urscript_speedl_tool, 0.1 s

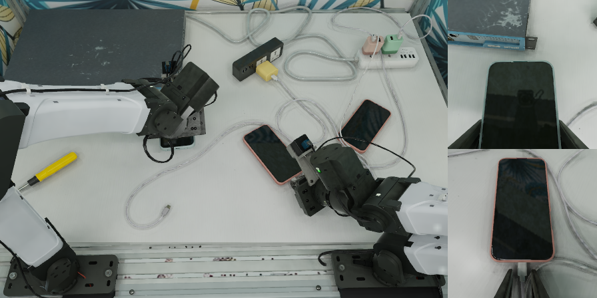R 159 696 327, -34 77 54, 84 -1 54, 19. L -108 632 449, -8 81 58, 99 2 11, 74. Camera 714, 0 86 51, 100 1 0

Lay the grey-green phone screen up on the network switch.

speedl(in_tool([0.000, 0.000, 0.000, 0.00, 0.00, 0.00]), a=5) # right
rq_move(202) # right
speedl(in_tool([0.118, -0.018, 0.087, 0.41, -0.01, -0.46]), a=5) # left
rq_move(82) # left
